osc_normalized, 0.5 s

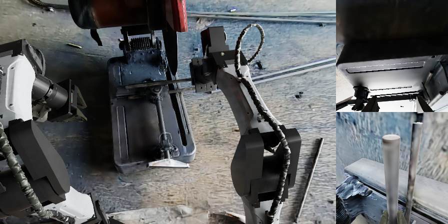R 499 102 135, 39 39 -84, -73 -42 -54, 10. L 238 348 180, 26 -29 -92, 86 50 8, 40. Camera -3 3 742, 49 19 -85, 36 -93 0

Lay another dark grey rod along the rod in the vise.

[0.005, 0.002, -0.092, -0.018, 0.024, -0.003, 1.00, 0.000, 0.000, 0.000, 0.000, 0.000, 0.000, 0.15]
